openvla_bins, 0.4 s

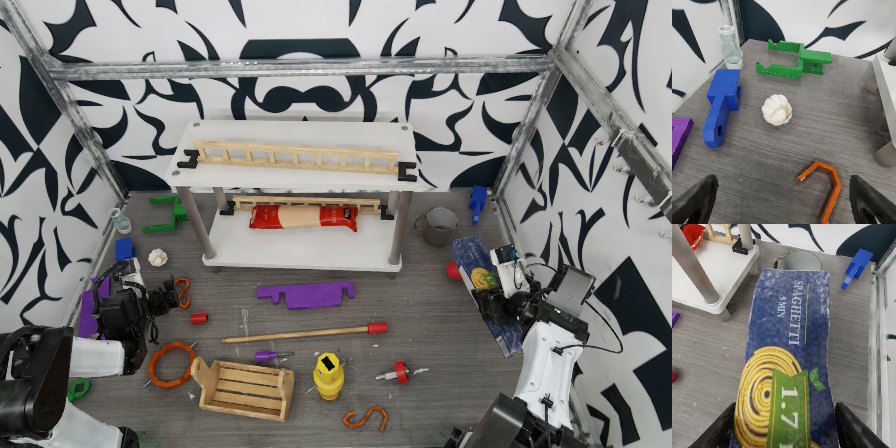R 320 134 822, -19 -18 97, 96 -25 15, 69. L -438 143 938, -20 -43 88, 97 -23 11, 93. Camera 889, -1 -63 -77

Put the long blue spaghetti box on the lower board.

85 138 114 125 104 100 77 128 128 128 128 128 128 255
